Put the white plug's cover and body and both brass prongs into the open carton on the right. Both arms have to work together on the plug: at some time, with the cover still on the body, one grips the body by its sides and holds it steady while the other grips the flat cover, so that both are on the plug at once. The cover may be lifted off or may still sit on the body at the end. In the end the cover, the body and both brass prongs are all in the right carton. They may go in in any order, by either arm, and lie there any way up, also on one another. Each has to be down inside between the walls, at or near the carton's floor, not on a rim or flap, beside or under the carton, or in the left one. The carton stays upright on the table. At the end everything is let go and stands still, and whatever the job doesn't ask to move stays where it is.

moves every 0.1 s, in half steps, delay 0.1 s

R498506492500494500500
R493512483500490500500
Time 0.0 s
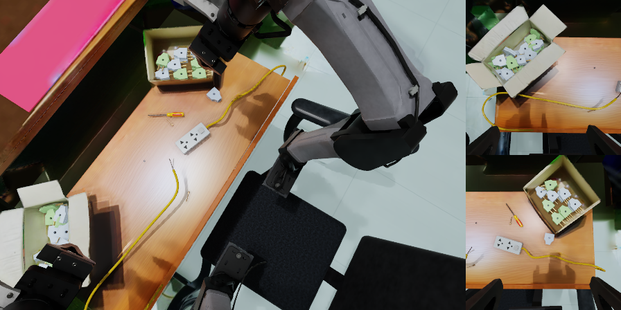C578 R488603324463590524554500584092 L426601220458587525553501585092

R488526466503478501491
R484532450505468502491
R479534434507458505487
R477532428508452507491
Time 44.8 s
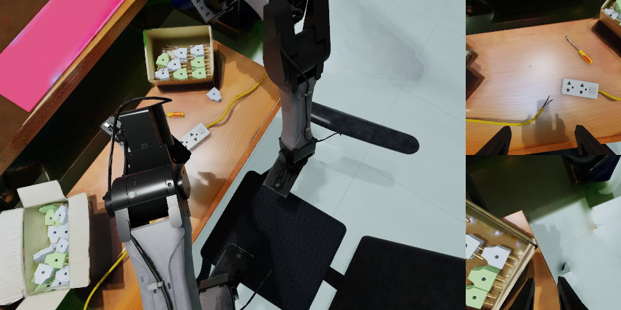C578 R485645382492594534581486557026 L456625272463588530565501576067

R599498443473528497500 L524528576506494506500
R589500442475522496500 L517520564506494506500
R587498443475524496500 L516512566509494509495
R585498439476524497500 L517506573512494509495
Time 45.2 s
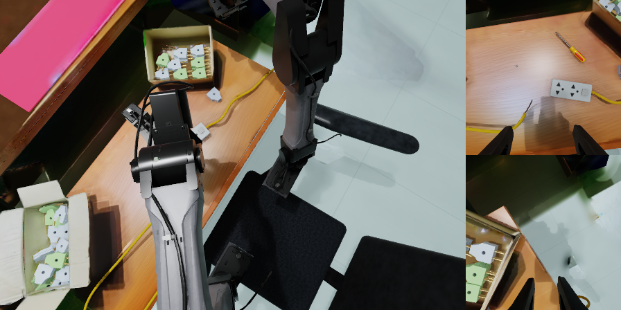C578 R494644383493594532588491546026 L461632280463588529565503576063

R594498439474528498500 L525512587512496509500
R583500438475522496500 L518510570509496509500
R576500440476522497500 L516514566508494507494
R568502437474520498500 L516512571508494507494
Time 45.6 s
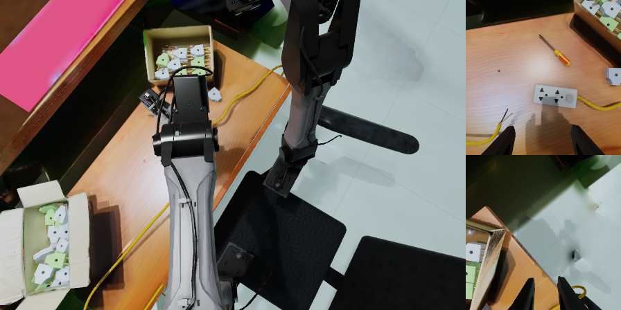C578 R504642383494595531594495534026 L466636290463588530567502575059

R574502436472522499500 L524518585511496508500
R565504436474516498500 L521516566508496507500
R554502436476512497500 L521520564508496507500
R542502436477510496500 L521518571508496507500
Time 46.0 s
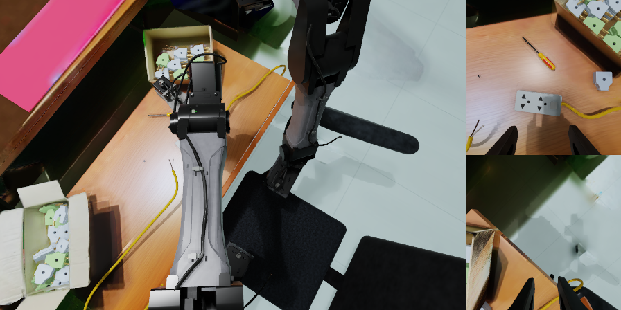C578 R511641383494596529597499524026 L470641299463587531568502574055

R542502436477510496500 L527524586509498509500
R540502437477508496500 L521522566507498508500
R536504437478504494500 L520526562507496508500
R527504437478502494500 L520526565507496508500
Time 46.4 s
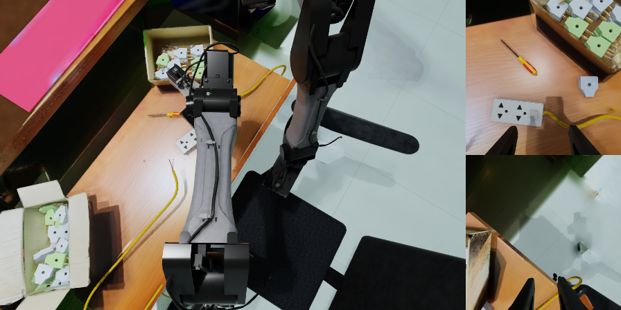C578 R514641383494596528598500520026 L475646308463587533569502572055

R523504437481500495500 L526532580508496507500
R523502437481500495500 L520528562506498506500
R521502438481500495500 L521534559506498506500
R520504445481500495500 L518532557506496506500
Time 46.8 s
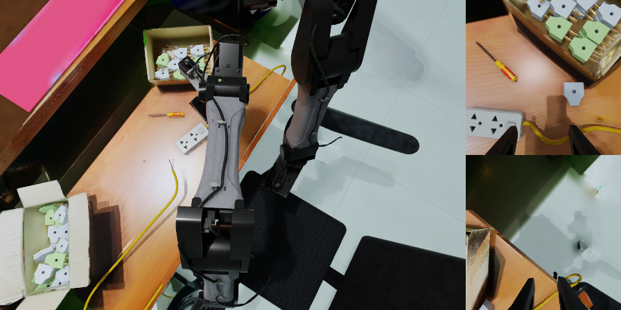C578 R515640381494596527598500519026 L479651317463586534570502572055

R517508456484500495500 L519532563507496508500
R512514468485498494500 L517530548506498506500
R506512478489498497500 L511528537504498507500
R503504489 L507524533504496507500
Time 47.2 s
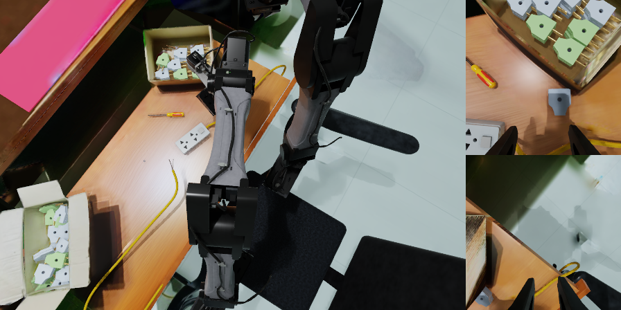C578 R517640376496598521598500518026 L482657324463586535571501571055

L506522536506496506500
L507524530506496506500
L506522524504496507500
L503516521504496507500
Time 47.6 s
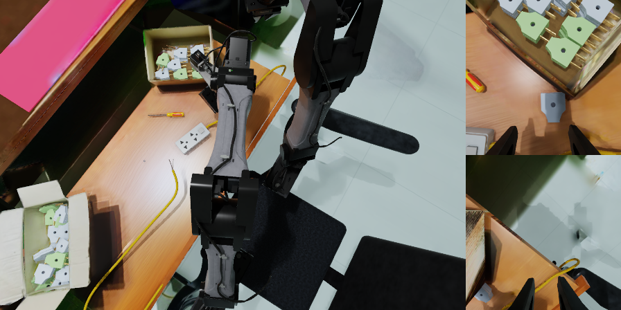C578 R517641375496598519598500519026 L483660328463586535571501570055

L503514521506496506500
L501516518506496506500
L501520518504496507500
L500524516504496507500
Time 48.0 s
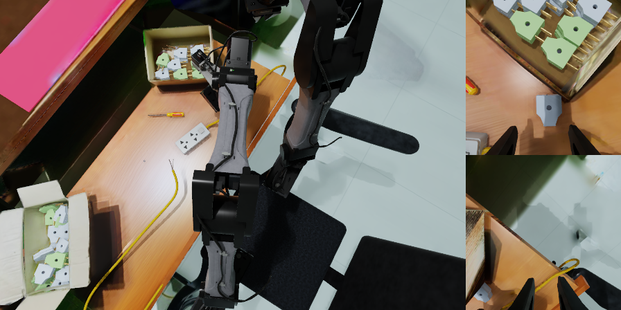C578 R517641375496598519598500519026 L483661329463586536571500570055

L500522512501496506500
L500514512503496505500
L500510509501496506500
L500510509501496506500
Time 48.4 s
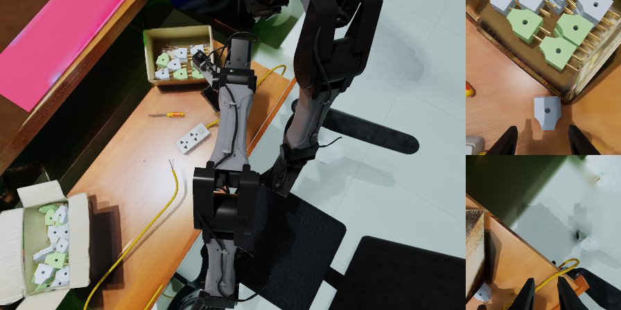C578 R517641375496598519598500519026 L483663330463586536571501570055

L500510509501496506500
L499508507503496505500
L500502504
L497496504
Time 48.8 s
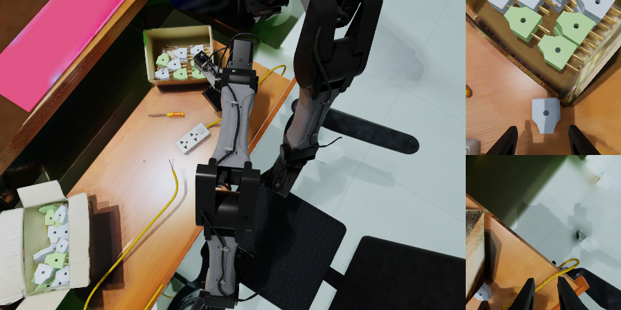C578 R517641375496598519598500519026 L484664331461585536570502571055

hold
hold
hold
hold
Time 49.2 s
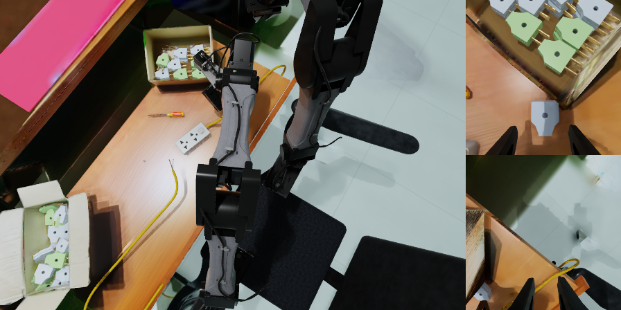C578 R517641375496598519598500519026 L483664331460584537570501572055

hold
L500508500
L499514503
L497526504
L497534504
L496540502496498500500
L496540500
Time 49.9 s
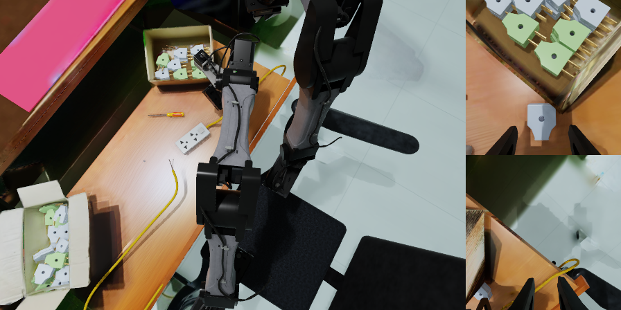C578 R517641375496598519598500519026 L483665333460583538570500572055

L496538497
L496530500
L496520500
L496522500
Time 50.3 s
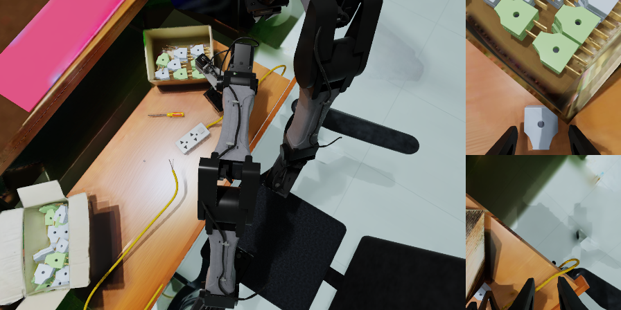C578 R517641375496598519598500519026 L483669333460584537569501572055

L495528496
L494528494
L495526491
L494526489
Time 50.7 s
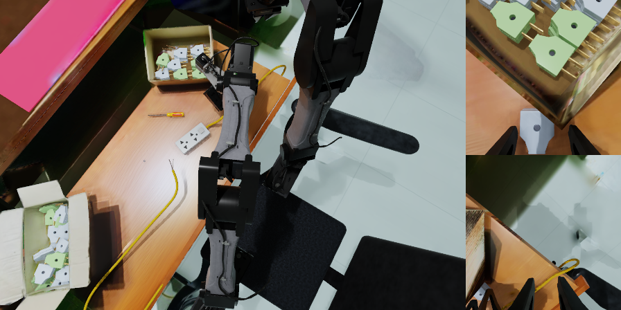C578 R517641375496598519598500519026 L484670334460583538569500572055

L496524489
L495524487494498501500
L495524487494498501500
L496522489494500501495
L496516493496500500495
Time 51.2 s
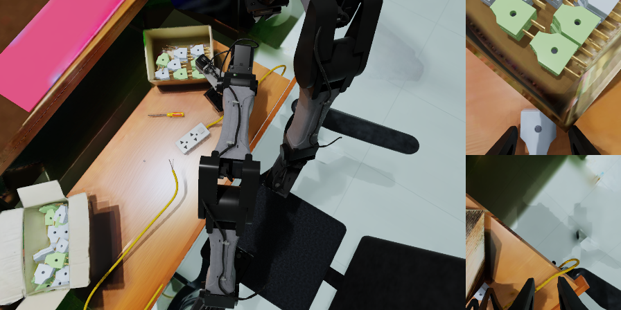C578 R517641375496598519598500519026 L483671333460584537569501572054

L496506497497500499494
L497500499500500500494
L497498499500500500494
L497498499500500500494
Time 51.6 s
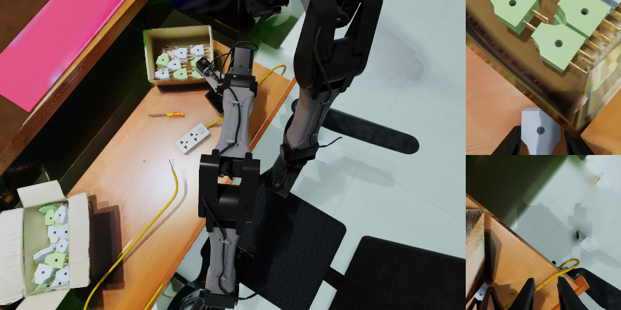C578 R517641375496598519598500519026 L483673333460584536569502572046

L498496501500500500494
L500496500500500500494
L500496500500500500494
L500496500500500500494
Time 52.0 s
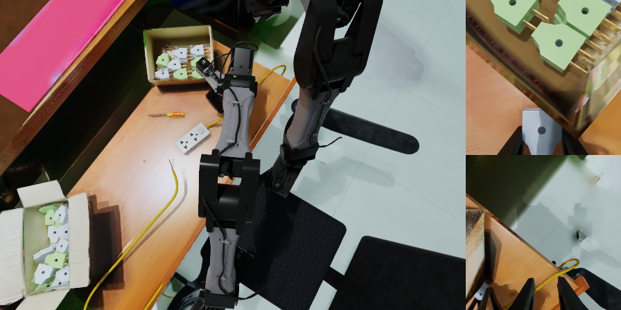C578 R517641375496598519598500519026 L483673333460584536569502572038

L500496500500500500494
L500498500500500500495
L500496500500500500495
L500496500500500500507
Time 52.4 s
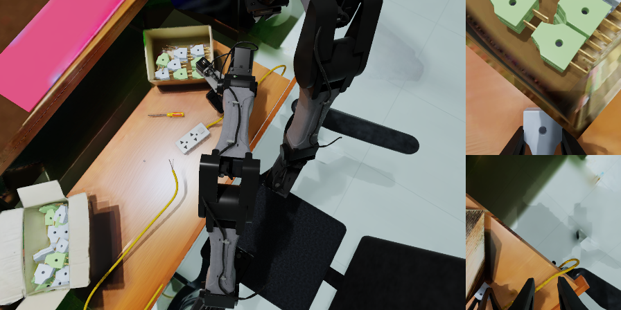C578 R517641375496598519598500519026 L483673333460584536569502572036

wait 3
L504490500
L506484499
L510470497500504500500
L513458495500508500500
R492500493 L514436488502520499500
R482500485 L513414479502532499500
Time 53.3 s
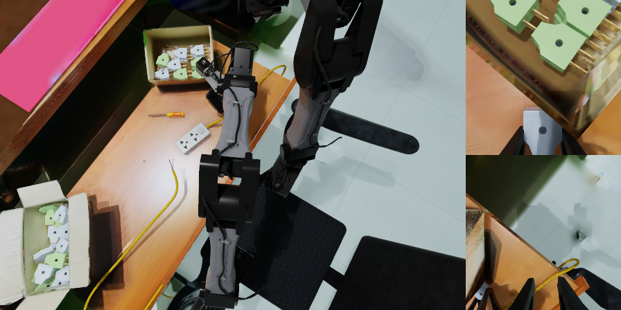C578 R517641375496598519598500519026 L483673332460584536569503572036

R467498470499502503500 L502396462502544499500
R456492458501504506500 L489384460507554496500
R436482446501508518500 L478396464511556494500
R426474440501514527500 L464412472512554493500
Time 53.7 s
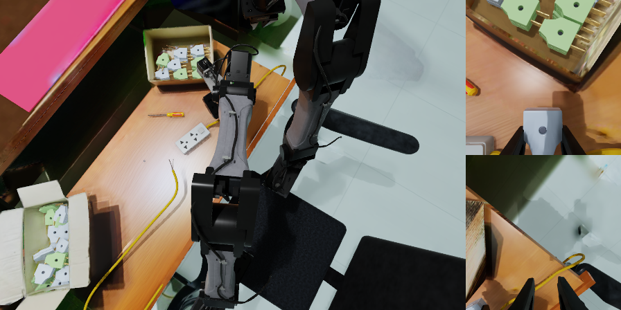C578 R514643370496599515598501518026 L483664324465586538581507559036

R434476452500516530500 L473432485512548493500
R432480451497516531508 L482442487511548494500
R425484448494516535508 L488444486512550493500
R421484443493516536500 L483440482512550493500
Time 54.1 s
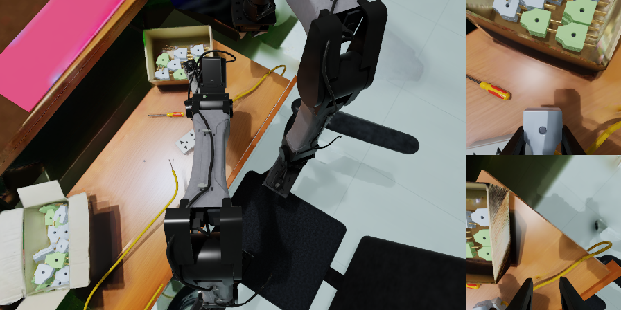C578 R506641361485598513598513512031 L475658317474587542590506543036

R416480439488514536505 L476436481515548494500
R414478440484514534505 L477436483518548495500
R413480438482512533500 L480440481518550495500
R435484453487510526500 L495450491516542496500
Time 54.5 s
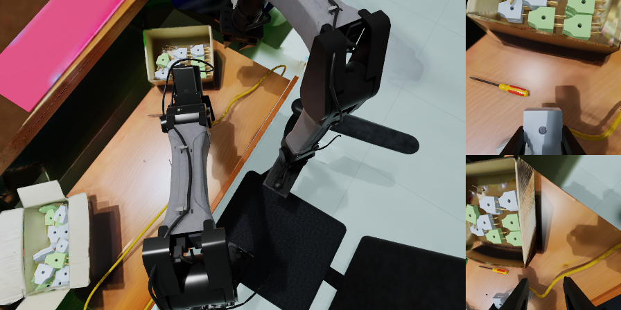C578 R495640351472596507596528504037 L468655311482588545596505528036

R439484451482510521500 L492448490516542496500
R434482447479510521500 L490450485515546494500
R427482438475508521500 L480448477515548494500
R424484428466508517508 L470446466515550494500
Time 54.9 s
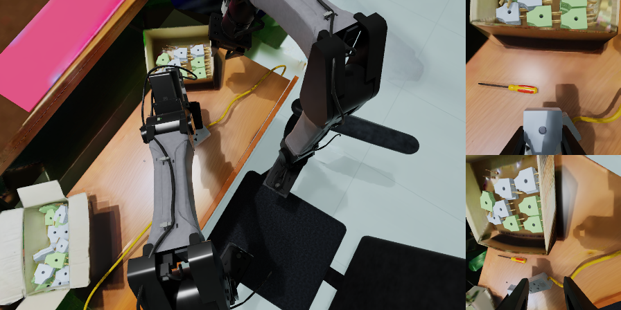C578 R487640344463593499593536497038 L462653308490587548599504513036

R424486425459508513508 L472450458512554493500
R436488435462508510500 L488456461511552494500
R436490435456510504500 L487456457510556492500
R433492432450510500500 L482450455512562493500
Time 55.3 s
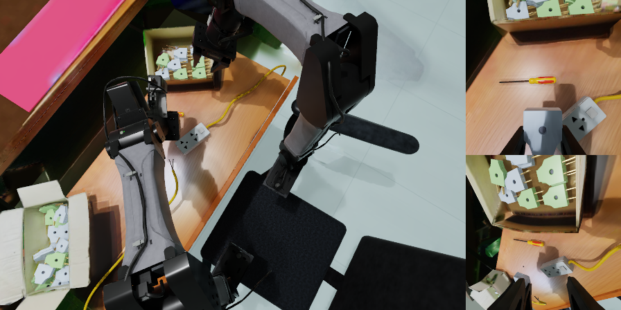C578 R477638334457589486590541488045 L453651302499587549600503497036

R445492446458508498500 L490446469514552492500
R447492440454508496506 L486442474515552494500
R448490435450510493506 L489450472514554492500
R442490427444510490505 L489460472511554491500
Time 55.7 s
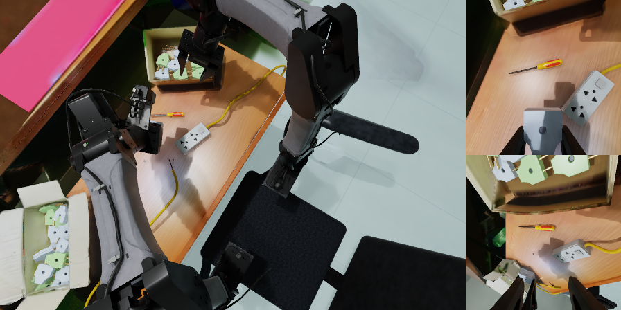C578 R469638327457585471590538477049 L445647295508587548597503478036

R440492421438510486500 L484476468509550491500
R443494422436512483500 L499486473507544487500
R448492422435514481500 L512486480507538487500
R449490421437516480500 L520482491508528486500
